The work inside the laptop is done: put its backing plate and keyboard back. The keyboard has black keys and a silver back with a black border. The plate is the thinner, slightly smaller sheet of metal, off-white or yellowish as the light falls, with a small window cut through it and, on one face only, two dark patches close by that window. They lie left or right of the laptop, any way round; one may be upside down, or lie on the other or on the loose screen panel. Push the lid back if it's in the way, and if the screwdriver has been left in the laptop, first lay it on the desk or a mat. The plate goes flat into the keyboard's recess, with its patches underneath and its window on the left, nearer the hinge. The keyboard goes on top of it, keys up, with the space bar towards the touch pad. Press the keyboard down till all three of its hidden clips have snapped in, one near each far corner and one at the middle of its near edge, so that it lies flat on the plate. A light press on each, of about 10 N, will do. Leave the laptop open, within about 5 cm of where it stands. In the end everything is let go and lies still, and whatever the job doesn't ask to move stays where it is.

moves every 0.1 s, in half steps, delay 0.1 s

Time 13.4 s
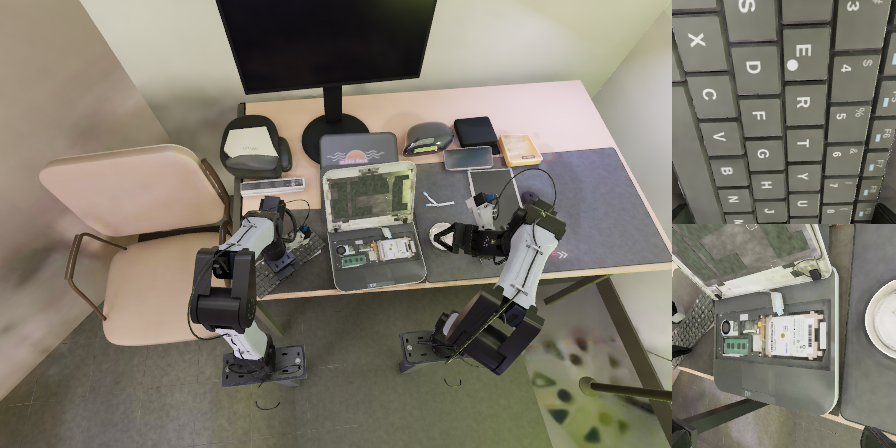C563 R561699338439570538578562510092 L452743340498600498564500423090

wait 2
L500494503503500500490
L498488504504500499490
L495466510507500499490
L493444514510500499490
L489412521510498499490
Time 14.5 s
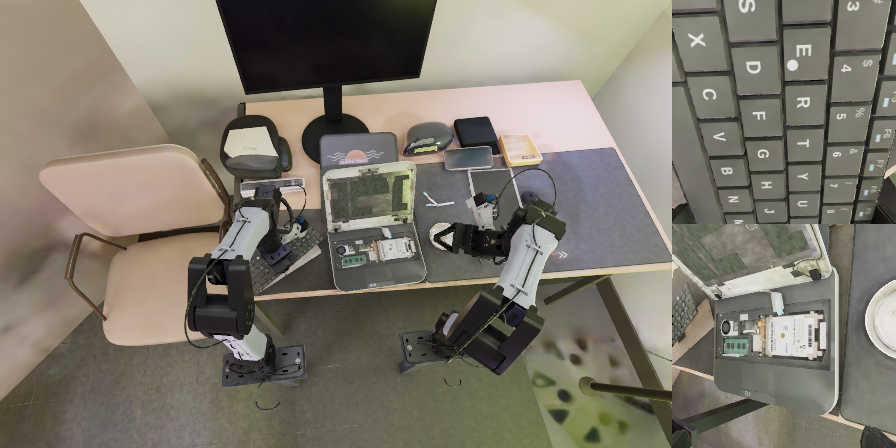C563 R561699338439570538578562510092 L450729340497600494567497426090

L489450557508424501490
L494478559506408500490
L494490556503398500490
L495490558506392500490
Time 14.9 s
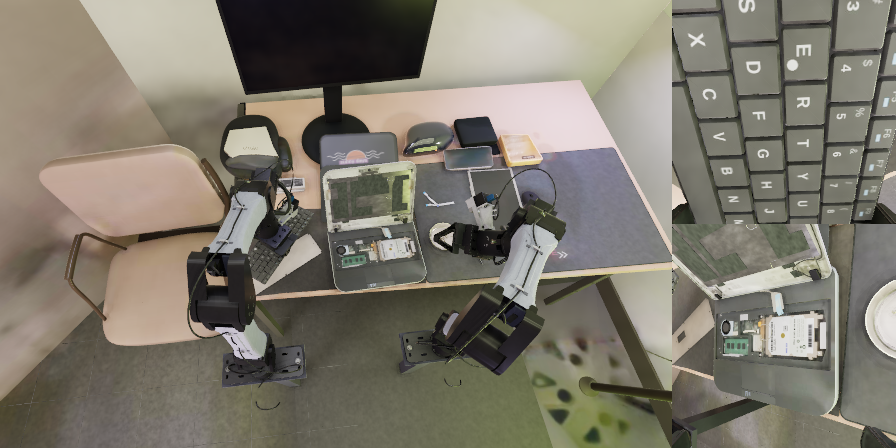C563 R561699338439570538578562510092 L450723347498600495587500451090

L496488559507388502490
L498488561507386502490
L499490559506386500490
L499490559507386499490
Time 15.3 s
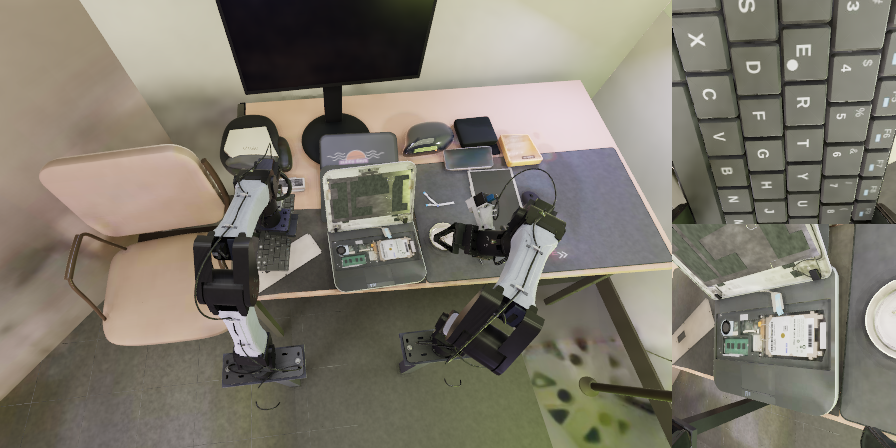C563 R561699338439570538578562510092 L451725355498600494600502501090

L499490559507386499490
L499488559507386499490
L499490559507386499490
L499490557509386498490
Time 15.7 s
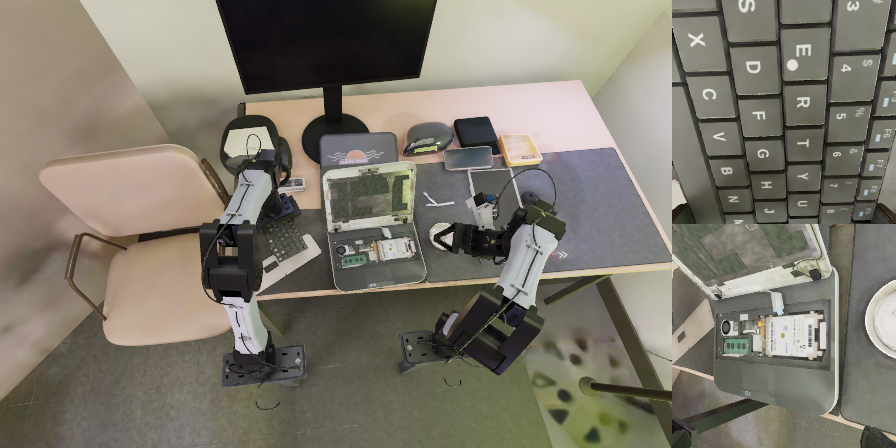C563 R561699338439570538578562510092 L452726363500600495586502552090

L499490557509386498490
L499490557509388498490
L499490559509388498490
L499496557507392496490
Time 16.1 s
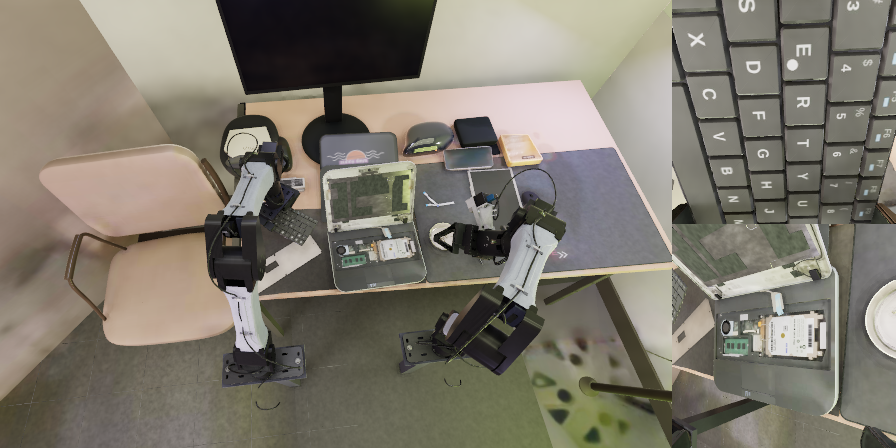C563 R561699338439570538578562510092 L453727371502600498547501588090

L500502554507396496490
L499518544507414496490
L499530541509430498490
L497534530506452498490
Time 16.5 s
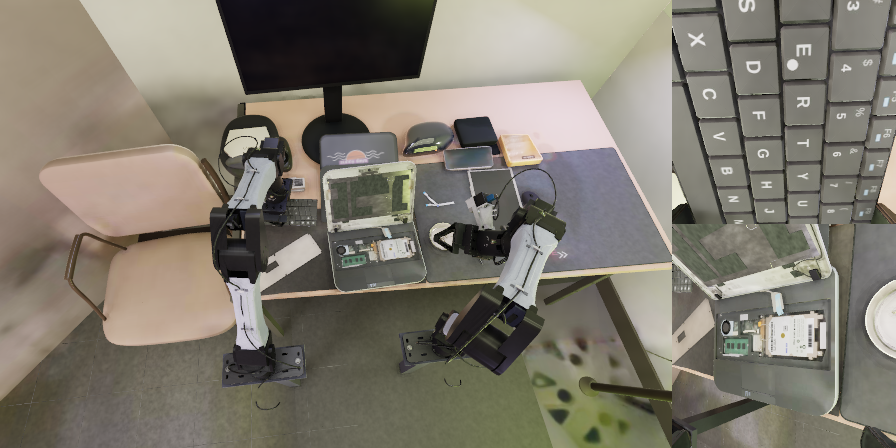C563 R561699338439570538578562510092 L453731378503600501503499600090

L496540514501468499490
L494532502499480499490
L495526494497488500490
L495514497497492500490
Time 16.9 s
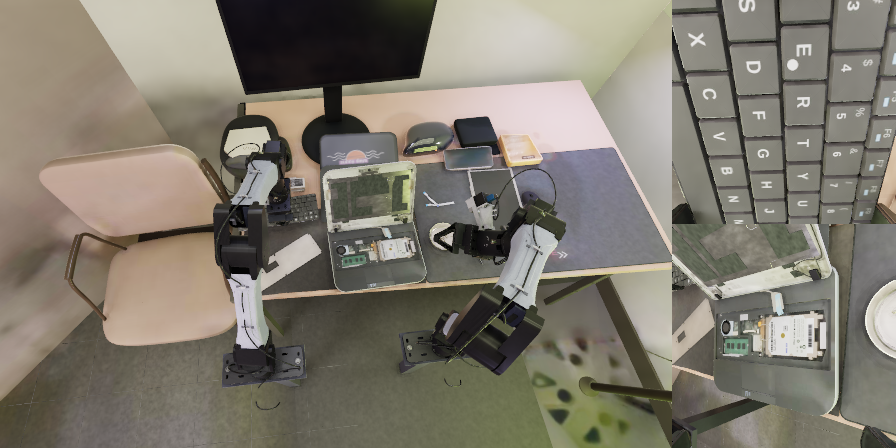C563 R561699338439570538578562510092 L453737381503600504488497599090

L496506498
L494502500
L496502501
L496502501
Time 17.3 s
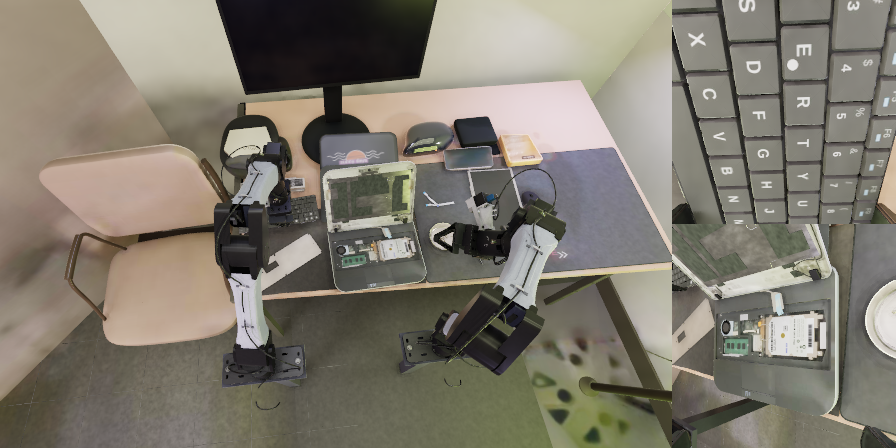C563 R561699338439570538578562510092 L453738381503600503486497599090

L496500501
L494500500
L493500501
L494500500
L496500501
L496500501
L496500501
L496500501
L496500501
L496500501
hold
L497498503
L497498503
L497498503
L497496503
L497496503
L497496503
L497496503
L497496503
L497496503
L497502503
L497506500500500500490
L497512497497500500490
L497516497
L497520497494500500490
